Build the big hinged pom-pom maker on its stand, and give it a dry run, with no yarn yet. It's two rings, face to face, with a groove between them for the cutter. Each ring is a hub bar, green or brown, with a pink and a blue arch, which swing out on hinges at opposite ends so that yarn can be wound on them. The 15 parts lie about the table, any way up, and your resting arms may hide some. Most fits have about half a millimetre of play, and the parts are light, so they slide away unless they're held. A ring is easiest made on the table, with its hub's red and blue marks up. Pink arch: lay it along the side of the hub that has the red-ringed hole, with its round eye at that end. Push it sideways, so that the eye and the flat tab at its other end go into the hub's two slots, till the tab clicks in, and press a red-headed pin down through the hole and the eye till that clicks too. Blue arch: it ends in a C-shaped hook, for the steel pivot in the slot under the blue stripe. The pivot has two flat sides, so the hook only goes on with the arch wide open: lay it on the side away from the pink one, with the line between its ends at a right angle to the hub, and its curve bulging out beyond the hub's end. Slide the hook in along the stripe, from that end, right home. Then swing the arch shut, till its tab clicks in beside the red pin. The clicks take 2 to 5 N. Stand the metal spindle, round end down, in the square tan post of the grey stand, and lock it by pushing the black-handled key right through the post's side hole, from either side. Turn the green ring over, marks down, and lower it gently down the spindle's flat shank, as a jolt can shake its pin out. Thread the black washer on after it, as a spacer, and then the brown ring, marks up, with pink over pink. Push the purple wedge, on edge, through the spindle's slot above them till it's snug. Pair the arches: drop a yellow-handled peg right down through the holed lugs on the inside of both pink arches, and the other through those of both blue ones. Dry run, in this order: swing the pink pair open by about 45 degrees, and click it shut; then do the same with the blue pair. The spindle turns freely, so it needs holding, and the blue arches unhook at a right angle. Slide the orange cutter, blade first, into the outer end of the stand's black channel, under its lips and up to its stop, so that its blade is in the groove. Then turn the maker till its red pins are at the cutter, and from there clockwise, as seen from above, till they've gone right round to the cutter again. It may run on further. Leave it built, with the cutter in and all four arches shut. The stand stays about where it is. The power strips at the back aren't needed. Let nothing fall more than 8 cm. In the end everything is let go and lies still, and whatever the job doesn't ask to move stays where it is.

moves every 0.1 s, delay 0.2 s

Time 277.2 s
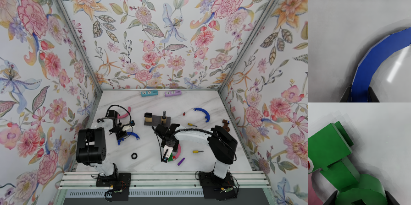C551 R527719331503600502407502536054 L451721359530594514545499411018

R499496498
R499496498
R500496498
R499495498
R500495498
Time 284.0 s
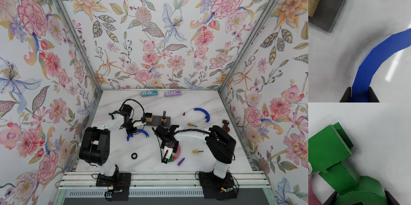C551 R527722331502600501406501534054 L471713361528595509537498407018

R499498501 L544494516503500497490
R498498501 L536495512503500497490
R498498501 L533496512503499497490
R498498501 L531496512503499497490
R498499501 L533496514503499497490
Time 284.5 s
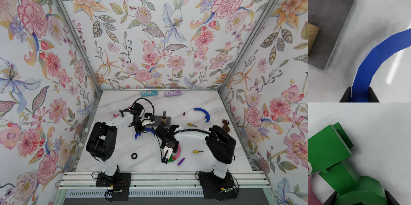C551 R527722331502600501406502534054 L484713364528596509534498406018

R498499501 L533496512503500497490
R498499501 L526500509503500497490
R498499501 L518503507502499497490
R498499501 L514504505502499497490
R498499501 L513504505503499497490
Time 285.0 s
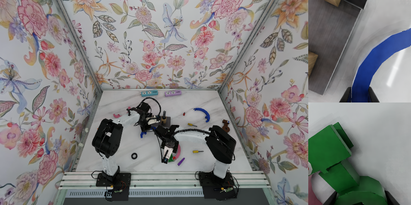C551 R527722331502600501406502534054 L493714366528596509534499406018

R499499501 L513502505503500497490
R498499501 L511504503503500497490
R498499501 L508507501502500497490
R499499501 L506508500501499497490
R499499501 L505507499
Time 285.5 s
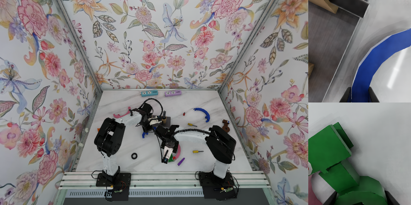C551 R527722331502600501406502534054 L496716367529595510534499406018

R499499501 L504505499
R498499501 L505503499
R498499501 L504502498
R499499501 L504502498
R499499501 L504502498
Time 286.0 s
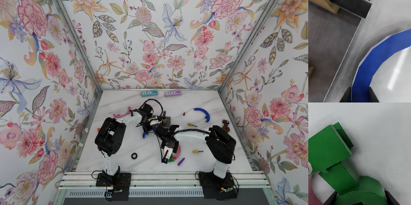C551 R527722331502600501406502534054 L496718368529595510535500406018

R498499501 L504502498
R498499501 L504502498
R499499501 L504502498
R499499501 L504502498
R498499501 L504502498
R499499501 L504500498
R499499501 L503499499
R499499501 L503499499
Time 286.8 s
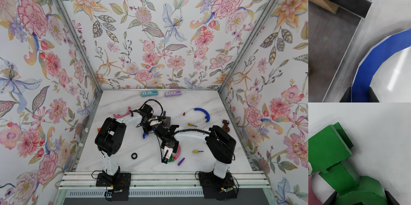C551 R527722331502600501406502534054 L497719367529595511535500406018

R499499501 L503499499
R499499501 L502499499
R498499501 L502499498
R498499501 L502499498
L502499498
L502499498
L502499499
L502498499
L502498499
L503498499
L503498499
L502498499
L502498499
L503500497
L504502495
L504503493
L505503493500499499490
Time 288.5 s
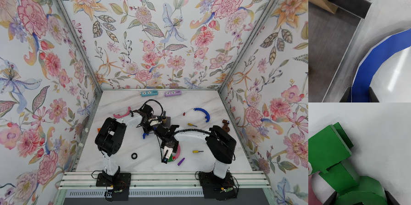C551 R527722331502600501406501534054 L497719367529595511535500406018

L504502494
L504500495
L503500495500499499490
L501500495
L500499495
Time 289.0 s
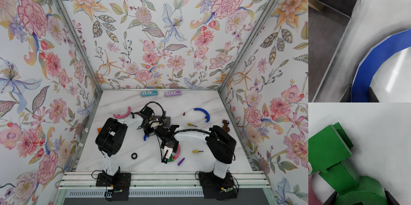C551 R527722331502600501406501534054 L498721365530595510536499407018

L499499495
L499499495
L499499495
L499499495
L499499495
L499499495
L498499497
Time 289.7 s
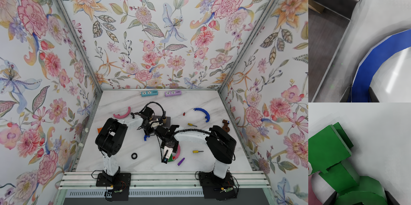C551 R527722331502600501406501534054 L499722365531595511536499407018

L498499498
L498499499
L498499499
L498499499
L498499499
L498499499
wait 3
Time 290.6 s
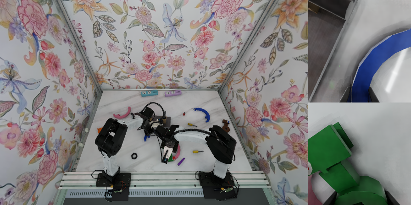C551 R527722331502600501406501534054 L499721364530595510536499407018

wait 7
L500500500
hold
L500500498
L500500498
L500500497
L501500498
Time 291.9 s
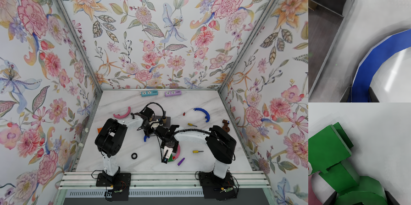C551 R527722331501600501406501534054 L498721363530595510536498407018

L501500498
L502500499
L502500499
L502500499
L502500499
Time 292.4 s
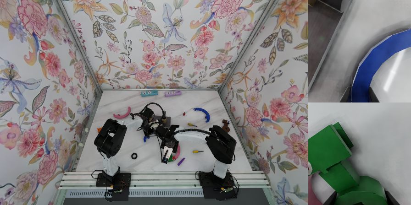C551 R527722331501600501406501534054 L498721362530595509537497407018

L502500500
L502500500
L502500500
L502500501
L502500501
L502500501
L502500501
L502500501
L502500501
L502500501
L501500502
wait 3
L500500501
L501500500
hold
L501500498
L500500497
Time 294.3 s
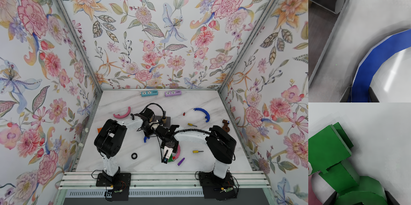C551 R527722331501600501406501534054 L499721362530595510536498407018

L500500496
L500500497
L500500497
L499500498
hold
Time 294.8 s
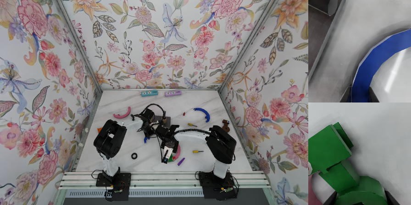C551 R527722331502600501406501534054 L499721361531595510535499407018

hold
hold
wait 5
L500500498
L500501497
L500501496
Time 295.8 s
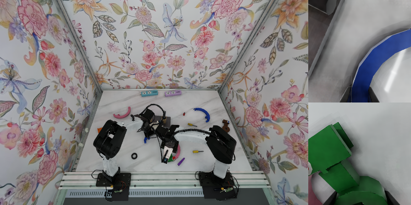C551 R527722331501600501406501534054 L499721360530595510536499407018

L501501495
L501501494
L501501494
L501501495
L501501496
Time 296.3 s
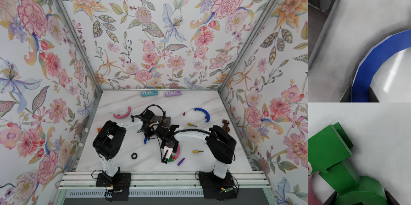C551 R527722331501600501406501534054 L499721359530595510537498407018

L501501497
L501501498
L501501499
L501501499
L501501499
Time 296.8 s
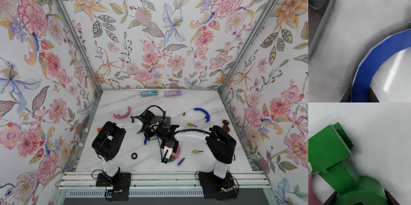C551 R527722331501600501406501534054 L499721358530595511537499407018

L501501499
L501501499
L501501499
L501501499
L501501499
L501501499
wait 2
R500500500500500500538 L501501499499501500514
R500500500500500500538 L501501499499501500512
R500500500500500500531 L501501499499501500510
hold
L500500502
L500500503
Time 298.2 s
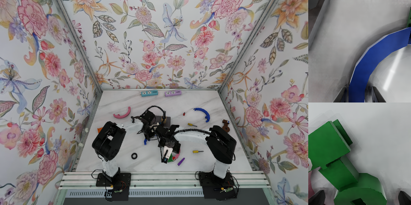C551 R527722331501600502406501534090 L499721357529595510536498407030

L500500503
L500500503
L501500503
L501500502
L501500502
L501500502
L501500502
L501500502
L501500502
L501500502
L502500502
L502500502
L502499502
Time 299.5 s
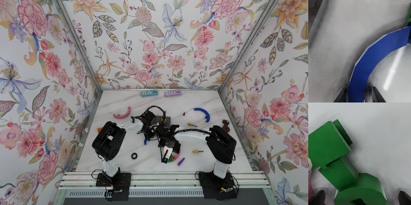C551 R527721331501600502406501534090 L499722357529595509535498406030

L502498502
L502498502
R501491499 L502498502
R501474499 L502498502
R501465499 L502498502
R500470500 L502498502
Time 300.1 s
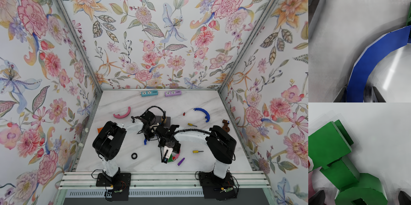C551 R527721331502600501406501534090 L499722356529595509535498406030

R503484498 L502498503
R506497496498500497500 L501498503
R504501497498500498500 L501498503
R502501498 L502498502
L502498502
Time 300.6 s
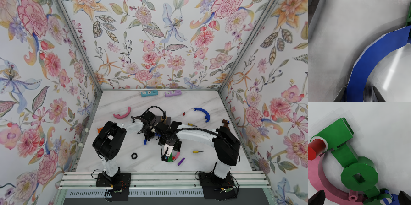C551 R527712331501600502406500534090 L499722356529595508535497406030

L502498502
L501498503
L501498503
L501498503
L502498502
L502498502
L501498502
L501498502
L501499502
R504500504500503500500 L501498502
R508499507501506501500 L501499502
R516496513502512502500 L501499502
R524494519503518503500 L501499501
R529491523504523504500 L501499501
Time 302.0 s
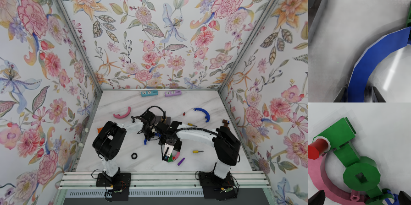C551 R528712332501600501407500536090 L499722357530595509535498406030

R529490525505525505500
R528491525505525506500
R528493525505525505500 L500499502
R528493525505525505500
R527492525506525505500
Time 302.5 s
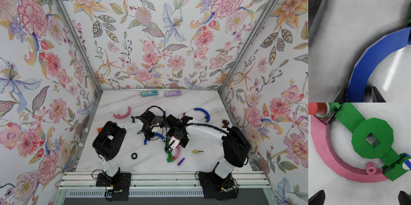C551 R539709341498600504421495561090 L500722357530595509535498406030

R528492525506525505500
R528491525506525506500
R528492526506525505500
R526493524505523505500
R518495518505518504500
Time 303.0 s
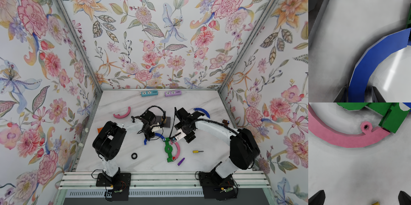C551 R550706349495599510441489580090 L500722357530595509535498406030

R515496515505515504500
R512495514505513504500
R512496513504513503500
R510496512504511503500
R507496511504509503500
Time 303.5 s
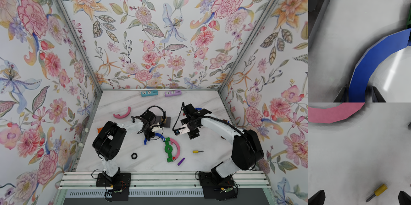C551 R558704356494599515462484591090 L500722357530595509535498406030

R505496510504507503500
R505495510504507503500
R504495510504507503500
R505494511505508503500
R504494511505507503500
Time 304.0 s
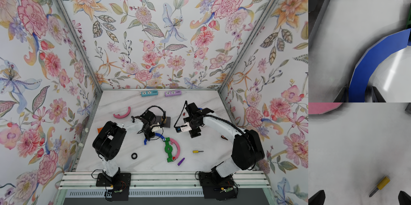C551 R563703358494599515472484595090 L500722357530595509535498406030

R502494510505505503500
R500494509505503502500
R499495508505502502500
R499495507504502502500
R499495507504502502500
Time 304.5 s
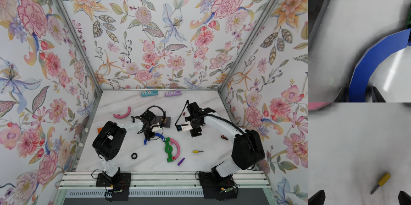C551 R564703359494599516476483596090 L500722357530595509535498406030

R499495507504502502500
R499494508505502502500
R498495508505502502500
R499495507504502502500
R499496506503502501500
R499497505503502501500
R499497505503501501500
R499497505503501501500
R499497505503501501500
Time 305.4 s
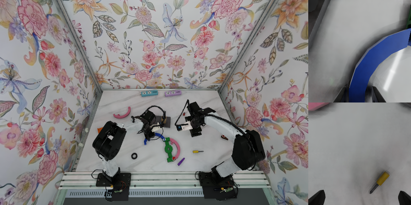C551 R564703360494598517477482596090 L500722357530595509535498406030

R499497505503501501500
R499497505503501501500
R499497504503501501500
R499497505503501501500
R500497504
R500497503
R500497503
R500497503
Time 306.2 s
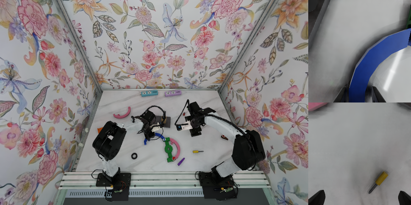C551 R564703360494598518478481596090 L500722357530595509535498406030

R500498503
R500498503
R500498503
R500498503
R500498503
R500498502
R501499501
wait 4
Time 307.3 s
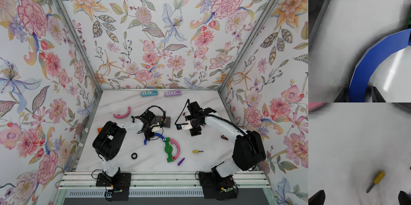C551 R564702361493598520478479595090 L500722357530595509535498406030

L499500497500496500500
L499499494501493500500
L497499489501488500500
L494499484501483500500
L493497482501480501500
L494497483501478501500
L494498485501477501500
L494498485502476501500
